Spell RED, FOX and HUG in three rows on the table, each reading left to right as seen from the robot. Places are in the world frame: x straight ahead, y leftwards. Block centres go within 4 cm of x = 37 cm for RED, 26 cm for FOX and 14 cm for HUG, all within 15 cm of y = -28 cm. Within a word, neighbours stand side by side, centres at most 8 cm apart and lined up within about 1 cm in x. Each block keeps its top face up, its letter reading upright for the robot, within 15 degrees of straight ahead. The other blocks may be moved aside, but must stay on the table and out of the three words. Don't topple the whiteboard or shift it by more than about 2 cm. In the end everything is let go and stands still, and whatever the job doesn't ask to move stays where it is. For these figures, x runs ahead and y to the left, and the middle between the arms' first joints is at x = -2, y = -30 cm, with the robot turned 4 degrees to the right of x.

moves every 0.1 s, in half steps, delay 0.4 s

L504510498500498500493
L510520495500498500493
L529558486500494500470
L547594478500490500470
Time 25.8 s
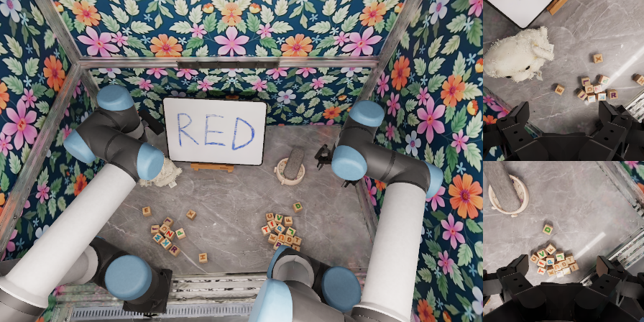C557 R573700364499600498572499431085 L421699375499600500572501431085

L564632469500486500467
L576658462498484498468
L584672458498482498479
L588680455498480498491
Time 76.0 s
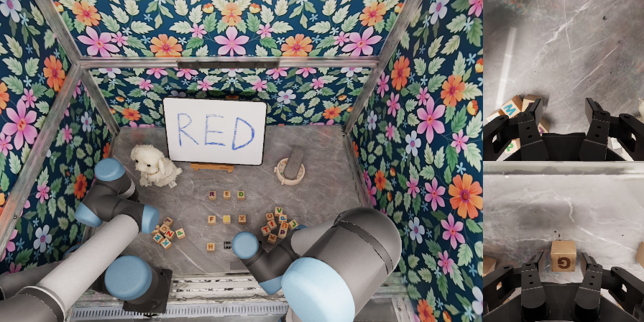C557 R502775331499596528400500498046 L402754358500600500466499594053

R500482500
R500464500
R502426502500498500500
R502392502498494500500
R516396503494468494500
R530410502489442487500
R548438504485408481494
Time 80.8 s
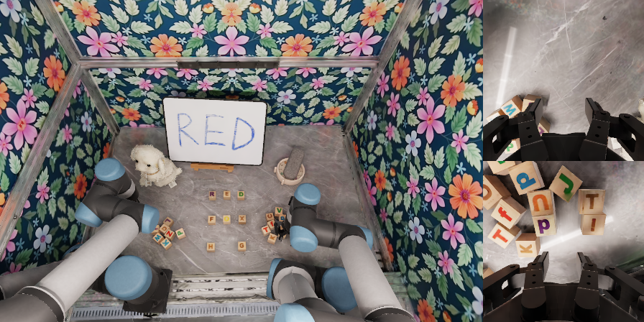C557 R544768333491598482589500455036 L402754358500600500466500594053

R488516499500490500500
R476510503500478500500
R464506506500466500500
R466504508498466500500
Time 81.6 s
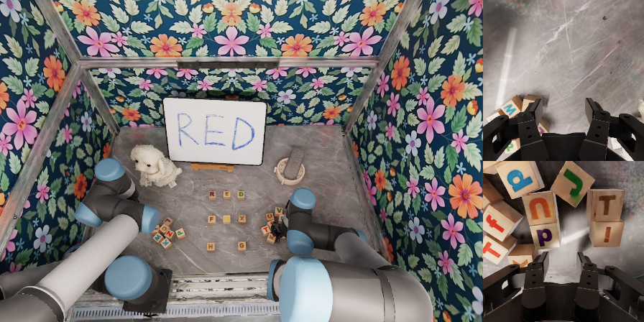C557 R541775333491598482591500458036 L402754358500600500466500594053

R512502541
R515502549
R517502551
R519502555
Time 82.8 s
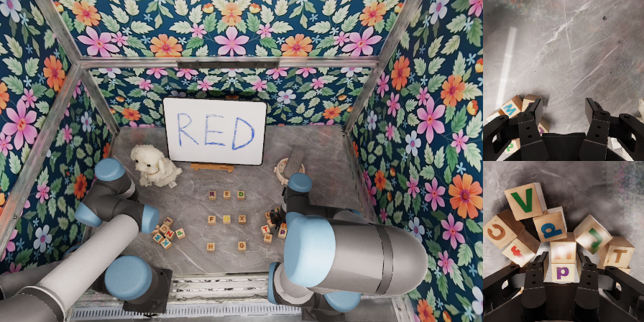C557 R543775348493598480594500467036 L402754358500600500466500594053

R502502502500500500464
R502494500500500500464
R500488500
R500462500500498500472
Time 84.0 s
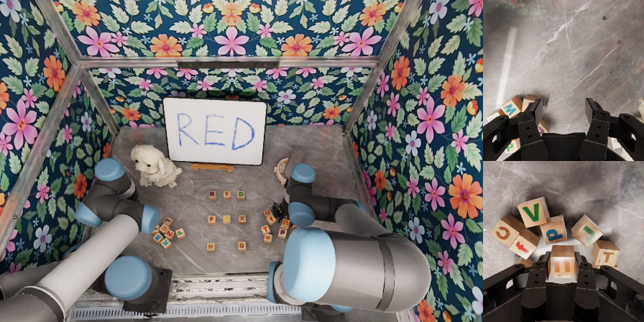C557 R544766351493598480595500468028 L402754358500600500466500594053

hold
hold
hold
hold
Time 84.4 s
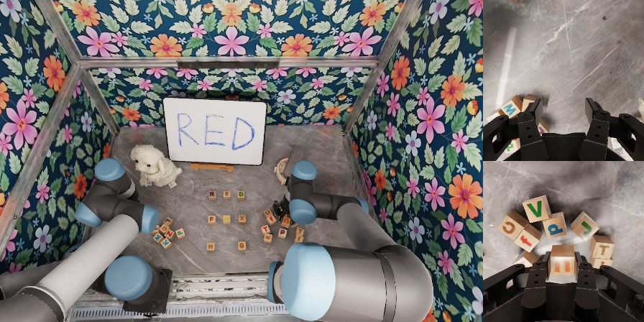C557 R544763351493598480595500468028 L402754358500600500466500594053

hold
R492498498500510498490
R486494495502518496490
R461484486503552490490
R439476475507584484490
R416476466509614482490
R400480459511634479490
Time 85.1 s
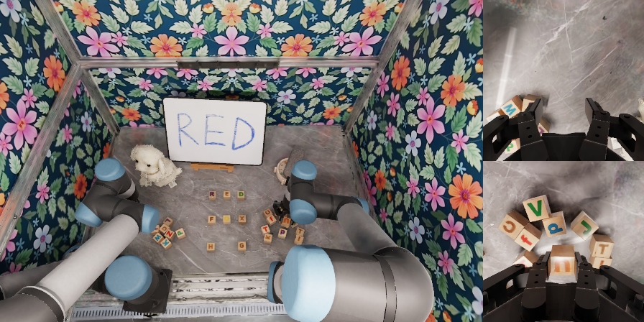C557 R544763351493598481594500467028 L402754358500600500466500594053

R392488456513648481490
R385494454513656483490
R379498450515664485490
R373500448515672489490
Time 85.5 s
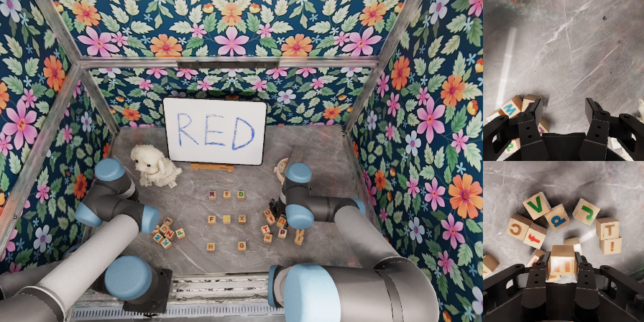C557 R537760348494599486576495436027 L402754358500600500466500594053

R369500447518680493490
R363500443518688495490
R357502439520698501490
R351502438520706505490
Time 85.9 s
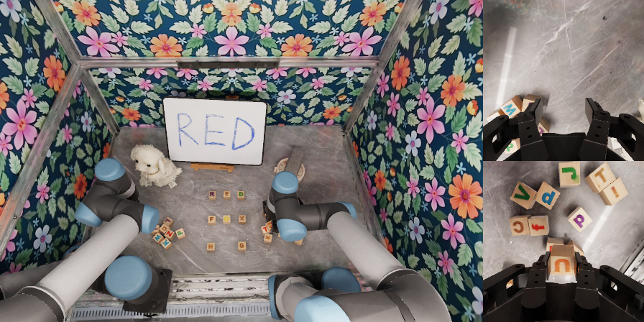C557 R526759344496600493533495406027 L402754358500600500466500594053

R344502434522716509490
R338502430525724515490
R332510431525730521490
R328518429527734525490
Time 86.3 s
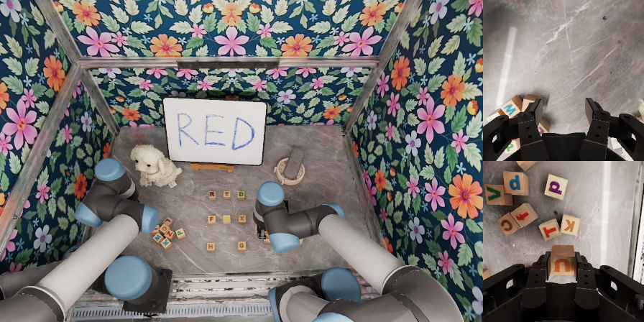C557 R515759340497600501482500402028 L402754358500600500466500594053

R340546434527716527490
R355574437525696527490
R375592444523666525490
R395606451519636523490
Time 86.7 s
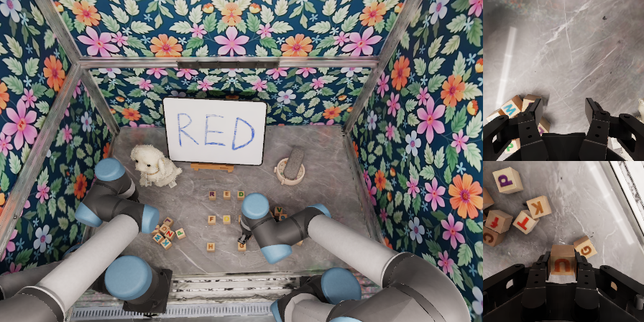C557 R505759336498600508436505423028 L402754358500600500466500594053

R418600460515606519490
R440586467511578515490
R463562476507550510490
R481540485504526506490
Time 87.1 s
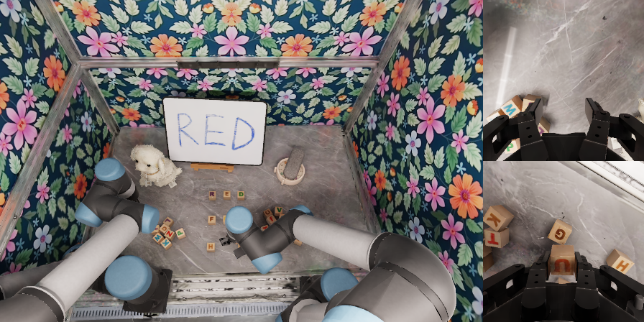C557 R494763333500599516407505465028 L402754358500600500466500594053

R491524490502512502518
R498516494500506500518
R500510494500502500518
R502508496500502500518
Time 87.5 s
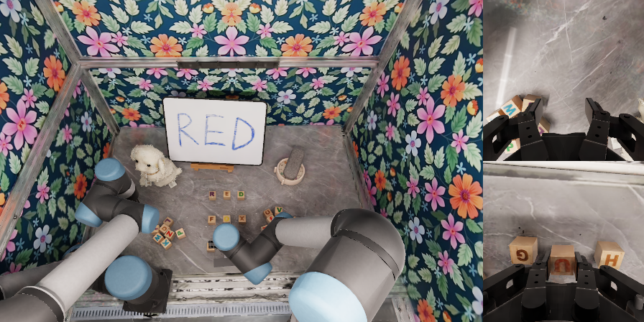C557 R487773330499598520400500495027 L402754358500600500466500594053

R502506496500500500518
R502504496500500500505
R502504496
R500502496
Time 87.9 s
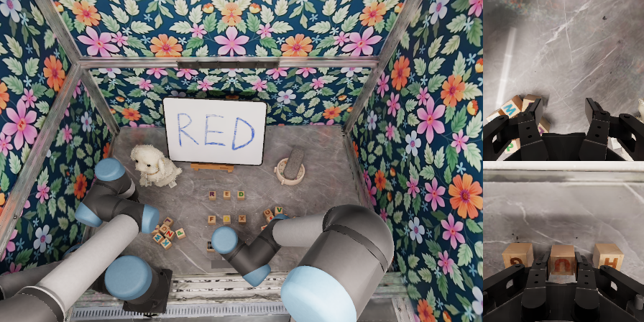C557 R487774329499598521400500498034 L402754358500600500466500594053

hold
hold
hold
hold
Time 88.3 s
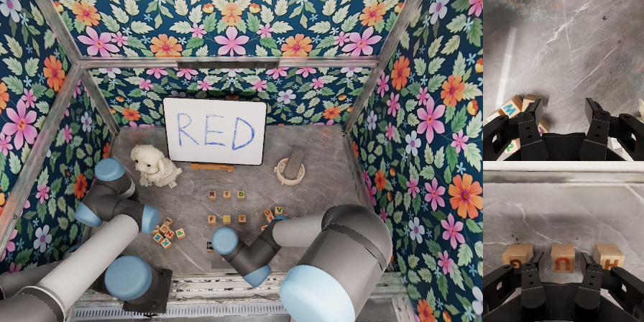C557 R487774329499598521400500498045 L402754358500600500466500594053

hold
R500484502
R500466502
R502422502
R502380504
R527374511496500500500
R551382519494500500500
R596414533488500501500
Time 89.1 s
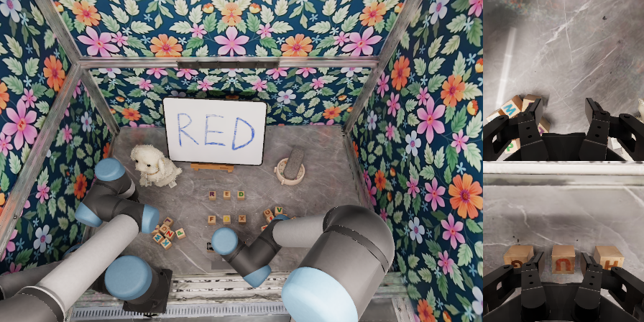C557 R487773328500598521400500498046 L402754358500600500466500594053

R632444543484500501500
R661468552480500501500
R679484555478500501500
R685492556476500501500
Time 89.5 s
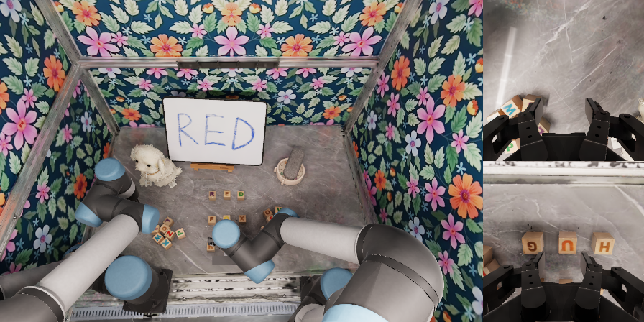C557 R490760329500598519400500498046 L402754358500600500466500594053

R685496554476500501500
R665498548480502501500
R642500541482502501500
R604500529488502501500
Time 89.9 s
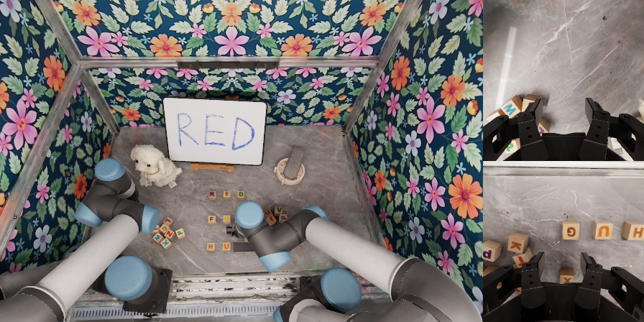C557 R510755336500599511400500497046 L402754358500600500466500594053

R571500520492500500500
R543500512
R524500507
R512500503
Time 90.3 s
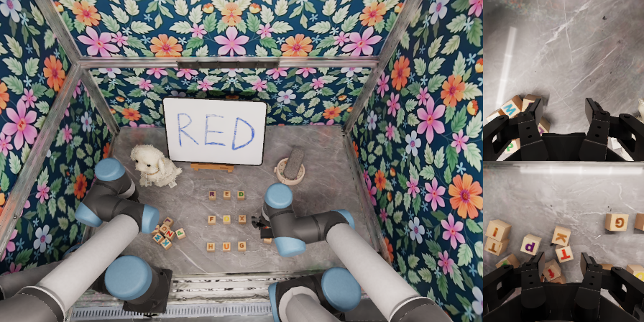C557 R528755342500600503400500498046 L402754358500600500466500594053

R506500502
hold
hold
hold
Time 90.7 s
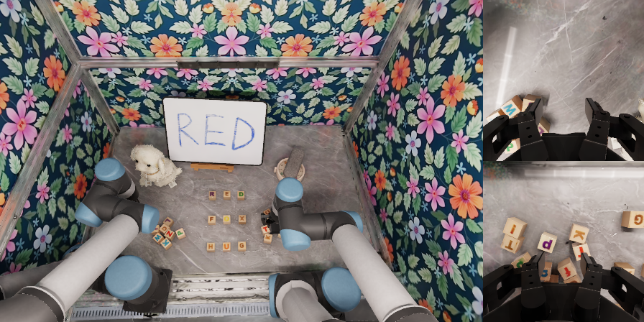C557 R534755344500600500400500497046 L402754358500600500466500594053

hold
hold
hold
hold
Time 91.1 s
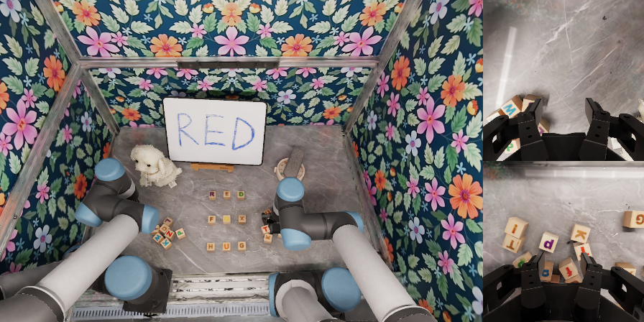C557 R535755344500600500400500497046 L402754358500600500466500594053

hold
hold
hold
hold
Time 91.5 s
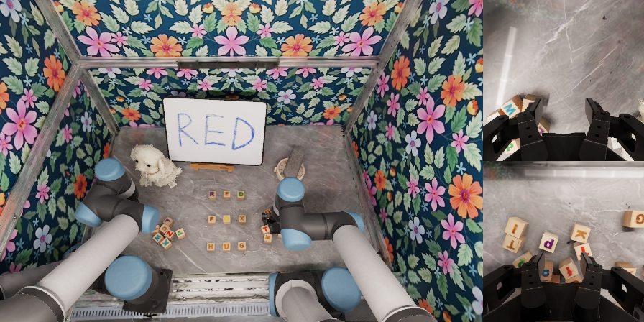C557 R535755344500600500400500498046 L402754358500600500466500594053

hold
hold
hold
hold
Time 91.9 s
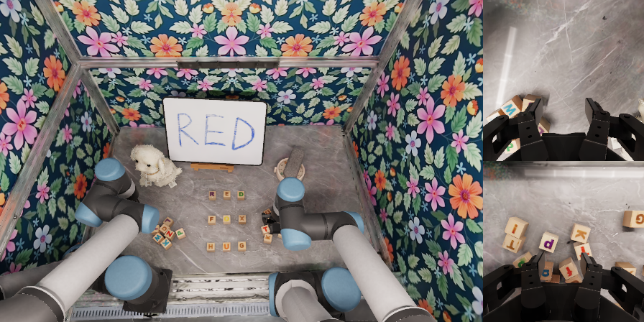C557 R535755344500600500400500498046 L402754358500600500466500594053

hold
hold
hold
hold
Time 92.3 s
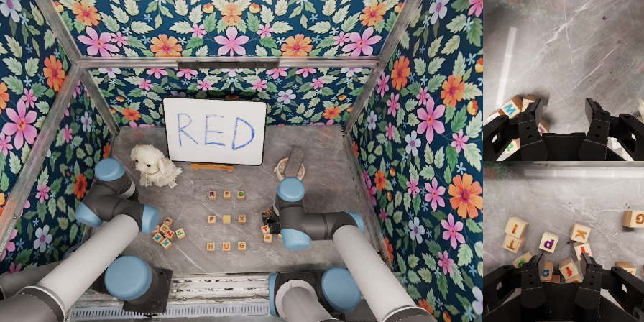C557 R535755344500600500400500498046 L402754358500600500466500594053

done
